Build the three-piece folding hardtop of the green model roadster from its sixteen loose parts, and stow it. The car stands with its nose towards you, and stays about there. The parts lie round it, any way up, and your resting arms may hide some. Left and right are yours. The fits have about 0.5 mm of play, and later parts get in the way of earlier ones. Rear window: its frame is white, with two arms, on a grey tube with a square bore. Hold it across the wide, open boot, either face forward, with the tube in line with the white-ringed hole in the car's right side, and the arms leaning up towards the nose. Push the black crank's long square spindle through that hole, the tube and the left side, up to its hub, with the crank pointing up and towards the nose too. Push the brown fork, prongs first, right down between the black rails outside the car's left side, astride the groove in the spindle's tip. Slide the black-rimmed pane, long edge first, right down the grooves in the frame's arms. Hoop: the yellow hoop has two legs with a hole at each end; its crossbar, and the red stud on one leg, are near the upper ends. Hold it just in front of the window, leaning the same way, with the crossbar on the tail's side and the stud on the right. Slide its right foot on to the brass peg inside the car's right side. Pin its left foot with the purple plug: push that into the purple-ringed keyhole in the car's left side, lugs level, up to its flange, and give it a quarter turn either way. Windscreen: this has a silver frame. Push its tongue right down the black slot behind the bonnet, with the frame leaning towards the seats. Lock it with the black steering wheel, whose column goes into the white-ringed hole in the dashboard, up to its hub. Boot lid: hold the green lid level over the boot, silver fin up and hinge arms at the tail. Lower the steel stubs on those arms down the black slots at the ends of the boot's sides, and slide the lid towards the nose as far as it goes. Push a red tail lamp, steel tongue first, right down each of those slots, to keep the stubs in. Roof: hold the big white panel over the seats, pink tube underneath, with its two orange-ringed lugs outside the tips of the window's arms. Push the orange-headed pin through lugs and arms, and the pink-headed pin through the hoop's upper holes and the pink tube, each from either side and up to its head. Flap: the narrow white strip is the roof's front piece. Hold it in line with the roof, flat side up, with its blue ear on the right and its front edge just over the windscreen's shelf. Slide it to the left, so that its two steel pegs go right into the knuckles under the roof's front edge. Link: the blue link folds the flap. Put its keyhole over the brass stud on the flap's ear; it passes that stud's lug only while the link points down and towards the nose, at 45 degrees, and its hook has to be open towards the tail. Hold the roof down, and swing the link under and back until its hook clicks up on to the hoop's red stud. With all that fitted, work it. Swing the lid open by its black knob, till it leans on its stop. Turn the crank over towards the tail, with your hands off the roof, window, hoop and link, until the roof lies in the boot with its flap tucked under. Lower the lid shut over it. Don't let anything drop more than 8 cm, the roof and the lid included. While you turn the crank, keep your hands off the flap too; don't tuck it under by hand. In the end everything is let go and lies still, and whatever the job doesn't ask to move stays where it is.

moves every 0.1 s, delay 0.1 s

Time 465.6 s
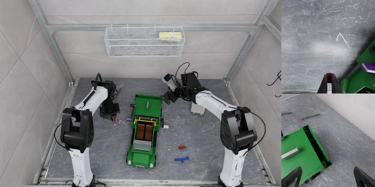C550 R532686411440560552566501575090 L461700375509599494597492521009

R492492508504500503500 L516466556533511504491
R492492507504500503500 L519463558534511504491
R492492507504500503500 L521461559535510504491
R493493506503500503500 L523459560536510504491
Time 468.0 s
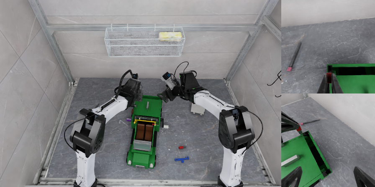C550 R530684413438557554566501575090 L490690413511568573599498487009

L503482514510499499491
L502483513509499500491
L502484512508499500491
L502485511508500500491
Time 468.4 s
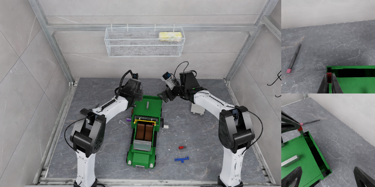C550 R530684413438557554566501576090 L490689414511567574599499487009

L502485511508500500491
L502484511508500500491
L502484511508500499491
L502484511508499499491
L502484511508499499491
L502484511508499499491
L502484511508499499491
L502484511508499499491
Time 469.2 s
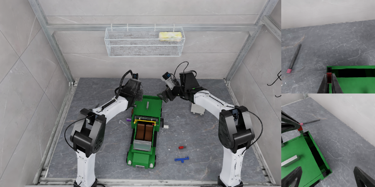C550 R530684413438557554566501576090 L490689414511566574599499487009

L502486510507500499491
L502488508505500500491
L501492506504500500491
L501493504
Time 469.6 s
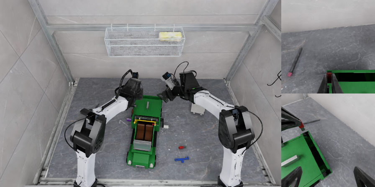C550 R530684413438557554566501576090 L490687416510563577599499487009

L502494504
L502495503
L501495503
L501496503
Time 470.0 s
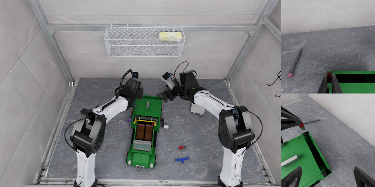C550 R530684413438557554566501576090 L491686416510562578599499487009

L501496503
L501496503
L501496503
L501500502
L501503502
L500506502
L500509501500501501491
L499512499
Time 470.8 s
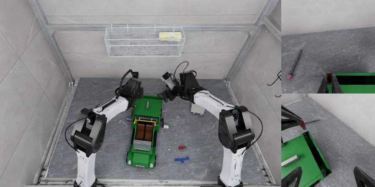C550 R530684413438557554566501576090 L491687417511561579599499487009

L499513499
L499511499
L499507499
L499504499
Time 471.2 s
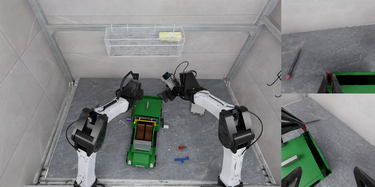C550 R530684413438557554566501576090 L491689417510561578599500487009

L499503499
L499502499
L499503499
L499503499
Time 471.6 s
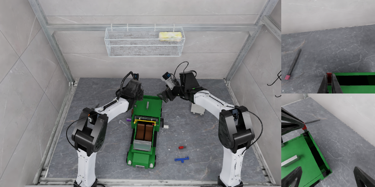C550 R530684413438557554566501576090 L491689417511561579599500487009

L499503499
L499503499
L499503499
L499503499
L499503499
L499503499
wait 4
L498501500500500501491
L497501500
L497501501
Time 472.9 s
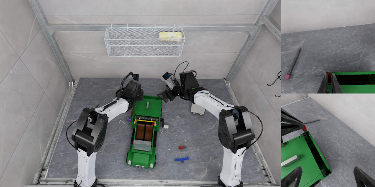C550 R530684413438557554566501576090 L491690417510561578599501486009

L498500501
L498499501
L498499501
L498499501
L498499501
L498500501
L498499501
L498500501
L498500501
L498500501
L498500501
L498500501
L498499501
hold
L499501500
L500503500
L500504500
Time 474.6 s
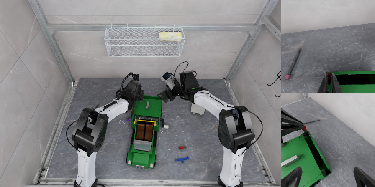C550 R530684413438557554566501576090 L491691417510561578599501486009

L500505500
L500505500
L500504500
L500502501
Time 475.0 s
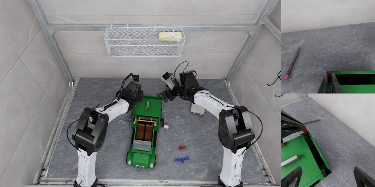C550 R530684413438557554566501576090 L491692417510562578599501486009

hold
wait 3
L499502500
L499505499499499500491
L499508498
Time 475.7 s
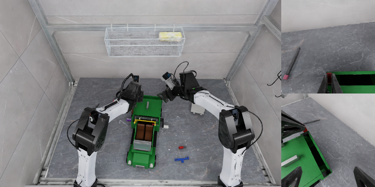C550 R530684413438557554566501576090 L491693417510561578599501486009

L499511497498500501491
L499512497
L499510496
L499511496497500502491
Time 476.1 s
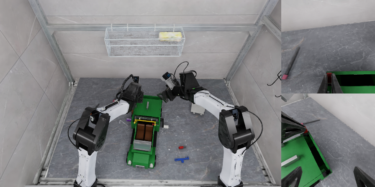C550 R530684413438557554566501576090 L491695417510561578599501486009

L498512495496500502491
L498514494496500502491
L498516493495500502491
L497517492495500503491
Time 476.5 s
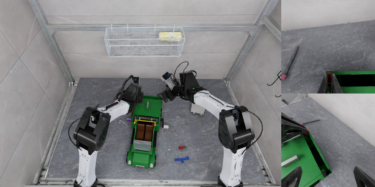C550 R530684413438557554566501576090 L491696417510561578599501486009

L497519492494500503491
L496522490493500503491
L496524489492500504491
L495527488491500504491
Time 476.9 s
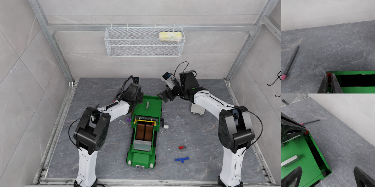C550 R530684413438557554566501576090 L491696417510561578599501486009

L495529486490501504491
L495532485489501505491
L494535484488501505491
L494537482487501506491
L493539481486501506491
L493542480485501506491
L492545478484501507491
L492545478484501507491
L492545478484501507491
L492545478484501507491
L493542480485501506491
L493540481486501506491
L493537482487501506491
L494534484488501505491
L495532485489501505491
L495529486490501505491
L496527487491500504491
L496524489492500504491
L496523490492500504491
L497520491493500503491
L497517492494500503491
L497514494495500502491
L498512495496500502491
L498509496497500502491
L499507497498500501491
L499504499499500501491
L500501500500500500491
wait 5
R502487493499499496460 L500501500500500500514
R504474486498497492460 L500501500500500500512
R506464480497495489465 L499501500500500500510
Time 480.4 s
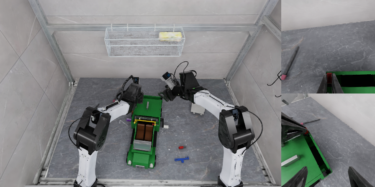C550 R530683413438558553565501576061 L491696417510561579599501486015

R509461470497492485485
R513462460495491481492
R513472461495492483500
R514479457494491481500 L500498499
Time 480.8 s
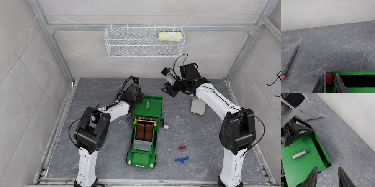C550 R531670407443567548559493580036 L491696417510561579599501486020

R517486452492490478500 L499497499
R519489448491489475500 L499493492
R520488445491488474500 L499488485
R522495443491488474500 L498482479
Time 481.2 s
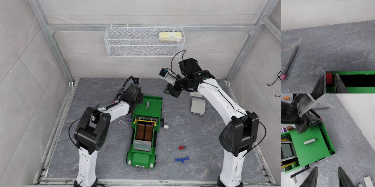C550 R533666397453579539549487586036 L490698416510562577599502486020

R525499442490488473500 L499470478
R526504443490488473500 L500463477503500498500
R526504445491487473500 L500464477502500498500
R525506448492488475500 L487472474499504500500
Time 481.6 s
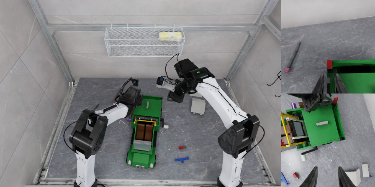C550 R537668383470592526535485592036 L490693410510562578599502485020

R525506452494489477500 L475477471496508501500
R524507458495491480500 L471482470494510502500
R524512459494491480500 L467482471493513502500
R523515461494491480500 L470483470493515502500
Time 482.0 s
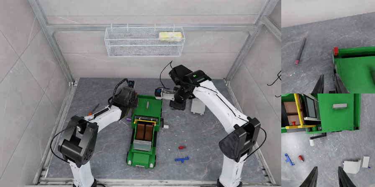C550 R540670373486597520523483596036 L481689403512565575598504480020

R521515463494492481500 L475487468492516502500
R522518462494492481500 L476488466492518502500
R522519462494492481500 L476489464491519502500
R522518464495492482500 L477490465491518502500
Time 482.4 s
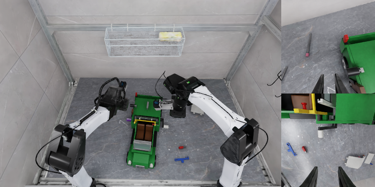C550 R543678364501599515512485598036 L470687395519571568595505469020

R521520465495491482500 L477489463491518502500
R522524466495491482500 L478490461491519501500
R521524468496492483500 L479491461491518501500
R520526470496492483500 L479491461491518501500
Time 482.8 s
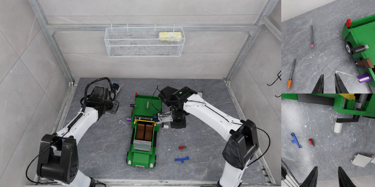C550 R546687354516598509502491600036 L459684388524576560590506457020

R519526472497492484500 L481491461490519501500
R519526474497493485500 L483489462491519500500
R517518480498495488500 L490485470494515499500
R515515484499497490500 L494480475497514498500
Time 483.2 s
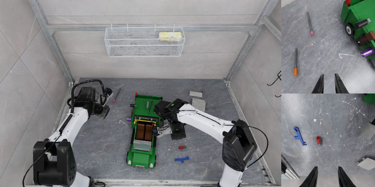C550 R549697347528596507492495600036 L450686380527583548584504446020

R514514487499498491500 L496479478498513498500
R515516485498498491500 L495479480498511498500
R514515486497498491500 L496480481499510497500
R514512487497498492500 L499481483499508497500
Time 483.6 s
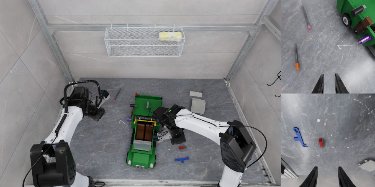C550 R549701345532594509489494599036 L446685376530586542579503439020

R513511489497499492500 L501482485500507497500
R514511489496499492500 L502480487500506497500
R514512489496500492500 L501480488501506496500
R515512488496499492500 L500479489501505496500
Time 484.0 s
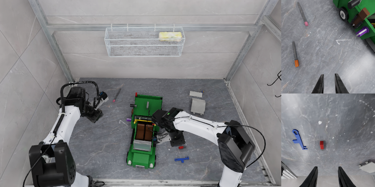C550 R549704345533594510488494599036 L444685373531587539576502435020

R515512488496499492500 L500481489501505496500
R514509489496499493500 L503481490501505496500
R514506490496500493500 L505482491501504496500
R514504490496500493500 L507482493501503496500
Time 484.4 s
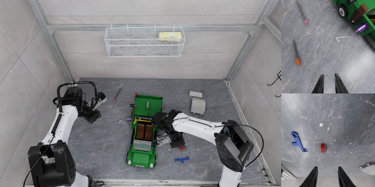C550 R549706344533594510488494599036 L442685372532587537575501433020

R514503489496500493500 L507482494502502496500
R515503489496500493500 L507482495502502496500
R515503489496500493500 L507482495502502496500
R515503489496500493500 L507482495502502496500
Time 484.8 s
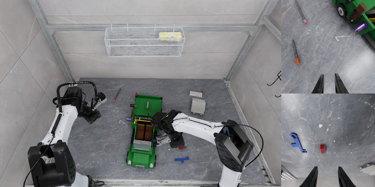C550 R549706344533594510488493599036 L442685372532587537574501433020

R515502489496500493500 L507482495502502496500
R515502489495500493500 L507482495502502496500
R515502489495500493500 L507482495502502496500
R515502489495499493500 L506482496502502495500
R515502489495500493500 L507482496502501495500
R515502489495500493500 L507482496502501495500
R515502489495500493500 L506483495502501496500
R515502489495500493500 L506483496502501496500
R515502489495500493500 L506483495502501496500
R515501489496500493500 L506483496502501496500
R512500491496500494500 L507483495502501496500
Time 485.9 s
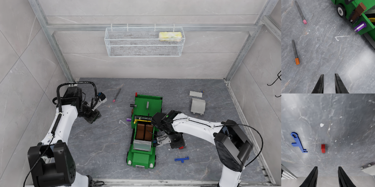C550 R551707343536593508488496599036 L442684371532587537574501433020

R508499495498500496500 L506483495502501496500
R505499497 L506483495502501496500
R504499498 L506483495502501496500
R503499497 L506483496502501496500
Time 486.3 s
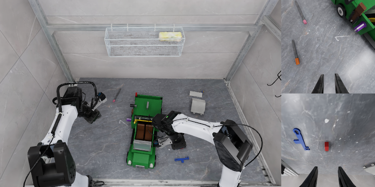C550 R552707342538592508488497599036 L442684371532587537574501433020

R503499497 L507483495502501496500
R503499497 L506484496502501496500
R503499497 L505487496502501496500
R503499497 L505488497501501496500
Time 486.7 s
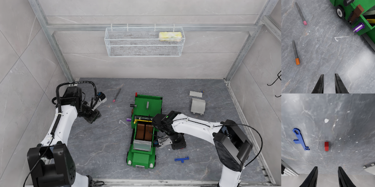C550 R552707342538592507488497599036 L443683371533587537574501432020

R503499498 L505488497501501497500
R502499498 L504488497501501497500
L504488497501501497500
L504489497501501497500
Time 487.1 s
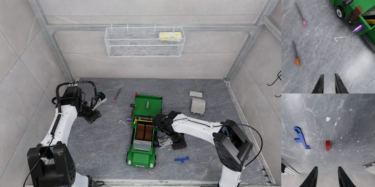C550 R553707342539592507488498599036 L443683371533587537574501432020

L504489497501501497500
L504489497501501497500
R503509501 L504489497501501497500
R505518502 L504489497501501497500
R505525503500500501500 L504489498502501497500
R501526507502500503500 L504490498502501497500
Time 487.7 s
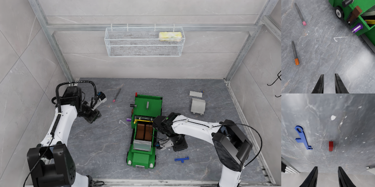C550 R555711340542591505488500599036 L443682371534586537573500432020

R497521509503499504500 L503493498
R496517511503499505500 L502495498
R496515511503499504500 L501496499
R498514510502499503500 L501496499
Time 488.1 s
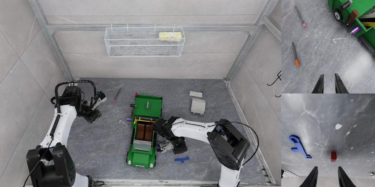C550 R555716340540591506487499599036 L444681371535586537573500432020

R498510509502499503500 L501496499
R498509509502500503500 L501496499
R498509509502500503500 L501496499
R499510508 L501497499
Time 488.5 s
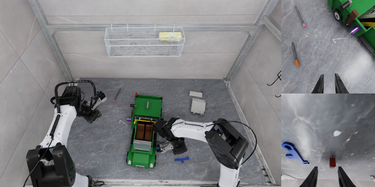C550 R555719340540592506487499599036 L444681371536586537573499432020

R500512507 L501498499
R499509507
R498506507
R498503508
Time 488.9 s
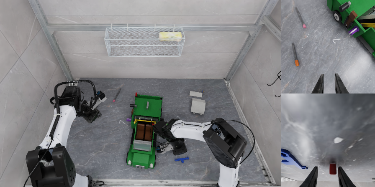C550 R555721340540592506487499599036 L444680370536585538573500432020

R498502507
R499502507
R499502506
R499502506
R499502506
R499502506
R499502506
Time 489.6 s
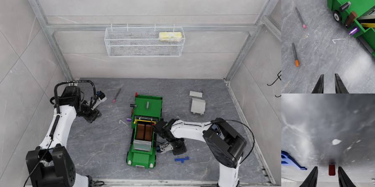C550 R555721341539592507487498599036 L444680370536585538573500432020

R499501505
R499501503
hold
hold
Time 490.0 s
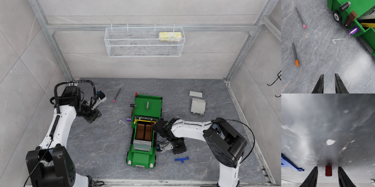C550 R555722342538592507487497599036 L444680370536585538573500432020

R500500501500500500464
R500500501500500500464
R500500501500500500486
R500500501500500500492
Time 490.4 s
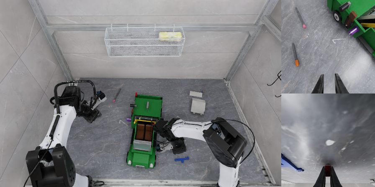C550 R555722342538592507487497599009 L444680370536585538573500432020

R500500500500500500492
R500500500500500500492
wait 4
R500493500 L511498510501503498540
R500485500 L523495519502506496540
R500478500 L532492529503508495540
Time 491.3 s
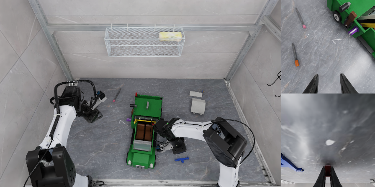C550 R555722342538592507487498599010 L445680371537585538572499431059

R499478500 L527494526503507496530
R498473501 L527497528503506495521
R499469501 L528500529503506494506
R499465501 L535500536504508493500
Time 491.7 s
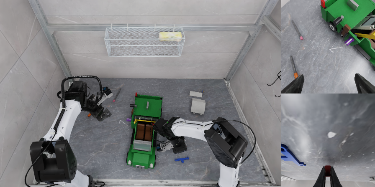C550 R555718342539592506487499599010 L454678378544582537566499425089

R497457505503502504491 L539501538504510492500
R497452509505505505491 L539501539505510492500
R497448512507508507491 L539501539505510492500
R496450512508510508491 L540504538505510492500
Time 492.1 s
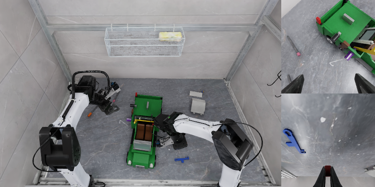C550 R554707345536593509489494599010 L465679389553578534557497418089

R497454512508512509491 L540505537505510492500
R496457512508513510491 L540507536505510492500
R495460512509513510491 L540508536505510492500
R494462512509513511491 L541509536505510492500
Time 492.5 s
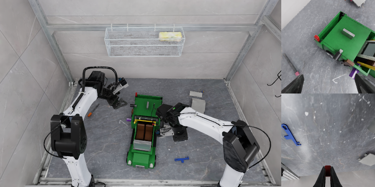C550 R553697351530594513500486599010 L476681399562572531548497413089

R492463513510513512491 L541511535505510492500
R492464514510514513491 L541513534505511492500
R492464515511514513491 L540514533505511492500
R492465515511514513491 L540515533505511492500
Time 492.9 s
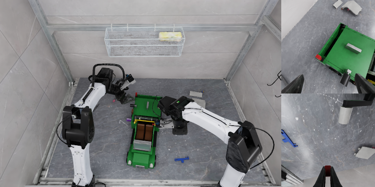C550 R551691355525595517511479597010 L485684408568567528541497409089

R490463518512515515491 L540518531505511492500
R489461521514517516491 L540519530505511493500
R488460524516518518491 L534520523504510494500
R487461525516519518491 L529520518503509495500
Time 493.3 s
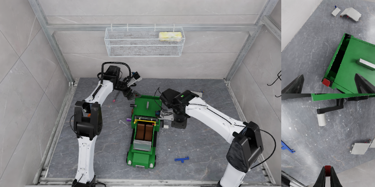C550 R549683362518595525528471591010 L497689420576560524531499405089

R486463527517519519491 L519516509501506497500
R484463530518520520491 L513511504501504498500
R484466531519520521491 L509509500500503499500
R484468532519520521491 L509508500
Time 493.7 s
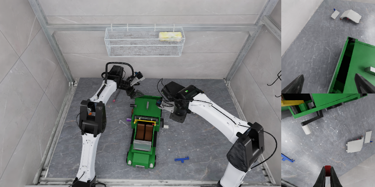C550 R547677368512594533547465581010 L500691422578558523528500404089

R483470533519520521491 L508509500
R483469535520520521491 L508509500
R482470537521520521491 L508509500
R483473538522520521491 L508509500
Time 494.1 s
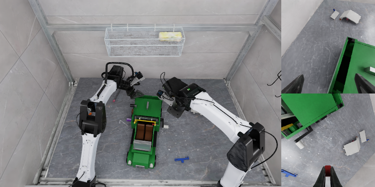C550 R544674375506590543565464567010 L500691422578558523528500404089

R484475539522521521491 L508509500
R485479539522521520491 L507509501
R485484538521521520491 L506508501
R484488537520520520491 L503504501
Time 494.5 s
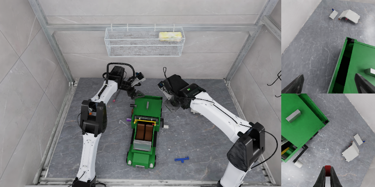C550 R541671384502583556580465549010 L502693421579558521526499403089

R484491538520520520491 L501500502
R483492539520520520491 L500499502
R484494539521521520491 L500499502
R484494539521521520491 L500499502
